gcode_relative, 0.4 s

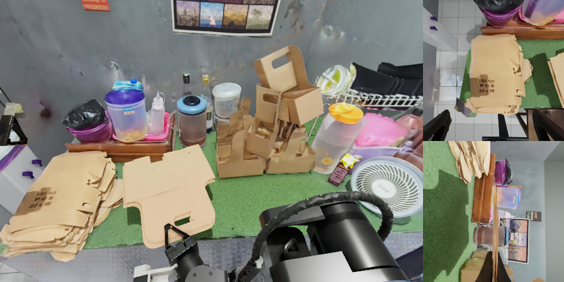R 149 8 132, 86 51 -6, 4 6 100, 5. L 275 361 324, 49 2 -87, 1 -100 -2, 93. Camera -81 -61 629, 74 -8 -67, -8 -100 4

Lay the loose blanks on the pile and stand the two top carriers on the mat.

T1 G91 G1 X-0.1 Y-0.4 Z-0.3 A-0.2 B0.0 C0.2 S0.0
